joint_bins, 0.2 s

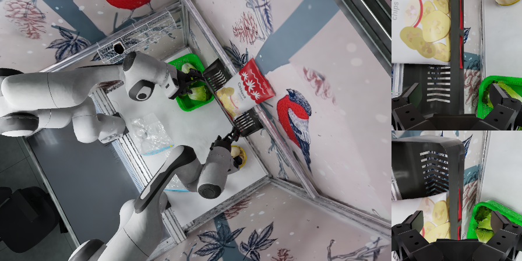R joints 11 -15 4 -132 31 156 28, 582 -138 423, 59 36 -73, -78 -1 -63, 85. L joints -18 -16 0 -133 -26 159 57, 576 123 430, 60 -36 -71, -76 0 -64, 85. Camera 430 -113 1177, 4 8 -100, 86 -51 0

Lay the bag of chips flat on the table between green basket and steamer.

134 140 125 138 141 142 112 255 123 141 131 139 117 142 142 255
